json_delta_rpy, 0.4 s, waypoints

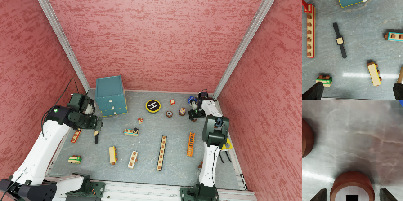R 494 -349 23, 16 5 -99, 29 -96 0, 71. L 261 278 258, 36 1 -93, 0 -100 -1, 94. Camera -78 -48 896, 63 3 -77, 6 -100 1

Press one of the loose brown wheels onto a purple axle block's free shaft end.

{"right": {"position": {"x": 0.0, "y": 1.0, "z": -0.1}, "rotation": {"roll": 0.0, "pitch": 0.0, "yaw": -0.1}, "grip": 0.32}, "left": {"position": {"x": -0.1, "y": 0.0, "z": -0.3}, "rotation": {"roll": 0.0, "pitch": 0.1, "yaw": 0.0}}}
